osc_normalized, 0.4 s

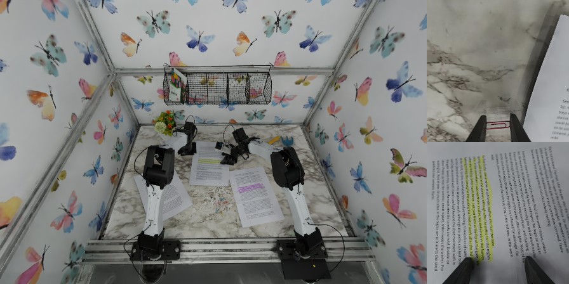R 460 3 17, 13 62 -78, 98 -18 1, 59. L 494 209 22, 26 5 -96, 9 -100 -3, 27. Camera -123 67 890, 63 -1 -78, -1 -100 0

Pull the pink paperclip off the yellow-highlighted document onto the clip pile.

[-0.054, -0.088, 0.262, -0.023, 0.010, -0.069, -0.26, -0.295, -0.196, 0.021, -0.004, -0.006, -0.209, 0.54]
